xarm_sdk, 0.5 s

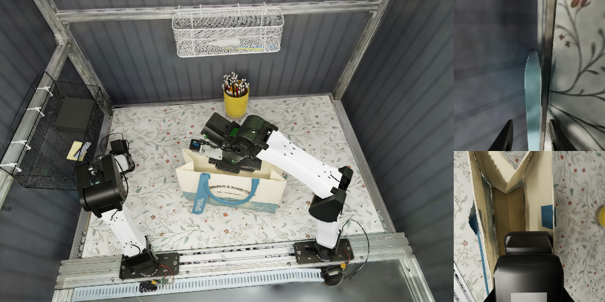R 247 22 270, 32 21 -92, 92 -28 26, 38. L 337 537 29, 1 83 -55, -4 -55 -83, 37. Camera -145 40 946, 53 -3 -85, -8 -100 -1
right.set_servo_cartesian([246.8, 21.9, 270.0, 164.1, -16.6, 77.9])
right.set_gripper_position(345)
left.set_servo_cartesian([337.1, 537.4, 29.1, -123.5, 1.5, -1.5])
left.set_gripper_position(341)

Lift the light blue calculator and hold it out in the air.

right.set_servo_cartesian([247.5, 23.8, 216.3, 179.3, -14.9, 78.6])
right.set_gripper_position(0)
left.set_servo_cartesian([335.3, 556.2, 25.1, -123.3, 1.5, -0.6])
left.set_gripper_position(0)
